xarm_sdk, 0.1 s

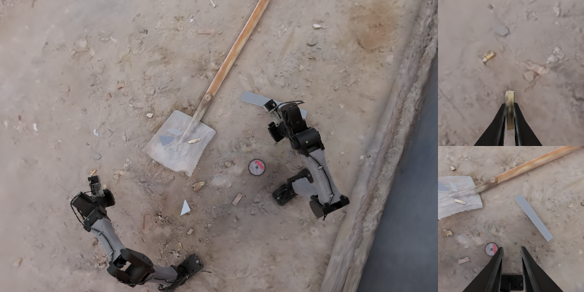R 274 -357 272, 49 1 -87, 0 -100 -1, 29. L 489 367 56, 46 -18 -87, -38 -92 -1, 14. Camera 202 -43 1484, 10 -8 -99, -60 -80 0
right.set_servo_cartesian([273.5, -356.8, 272.2, -179.4, -29.4, -0.2])
right.set_gripper_position(272)
left.set_servo_cartesian([488.8, 366.9, 56.2, -179.6, -29.5, -22.7])
left.set_gripper_position(128)

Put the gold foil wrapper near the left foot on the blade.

right.set_servo_cartesian([273.6, -356.7, 272.4, -179.4, -29.4, -0.3])
right.set_gripper_position(280)
left.set_servo_cartesian([483.8, 351.8, 76.5, -180.0, -28.9, -23.5])
left.set_gripper_position(0)
